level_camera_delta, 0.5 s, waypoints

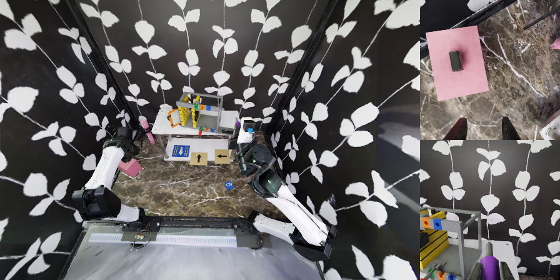R 122 390 398, -8 -14 99, 100 0 8, 18. L -454 701 454, -33 88 33, 57 -10 82, 33. Camera 908, 2 77 64, 100 -2 0

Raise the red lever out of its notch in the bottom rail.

R500500500500500500482 L654425494553540528499
